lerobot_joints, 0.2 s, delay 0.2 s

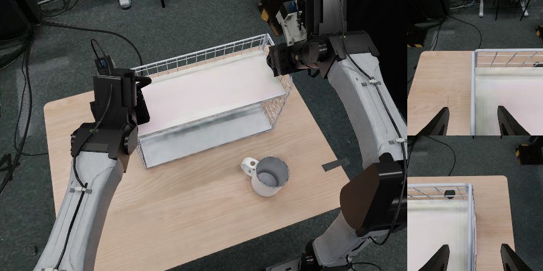R joints -12 102 100 -49 -8 -9, 467 -309 242, 64 1 -77, 0 -100 -1, 60. L joints -23 99 90 -34 -17 -16, 464 91 239, 75 1 -66, 1 -100 0, 59. Camera 59 30 812, 42 -14 -90, -32 -95 0
{"right_j1.pos": -12.5, "right_j2.pos": 102.3, "right_j3.pos": 100.1, "right_j4.pos": -49.2, "right_j5.pos": -8.3, "right_j6.pos": -9.5, "right_grip.pos": 65, "left_j1.pos": -22.8, "left_j2.pos": 98.9, "left_j3.pos": 89.6, "left_j4.pos": -34.4, "left_j5.pos": -17.4, "left_j6.pos": -15.7, "left_grip.pos": 64}

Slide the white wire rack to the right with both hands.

{"right_j1.pos": -11.9, "right_j2.pos": 102.3, "right_j3.pos": 100.5, "right_j4.pos": -49.5, "right_j5.pos": -7.6, "right_j6.pos": -9.3, "right_grip.pos": 60, "left_j1.pos": -22.4, "left_j2.pos": 98.7, "left_j3.pos": 89.4, "left_j4.pos": -34.1, "left_j5.pos": -16.4, "left_j6.pos": -14.7, "left_grip.pos": 60}
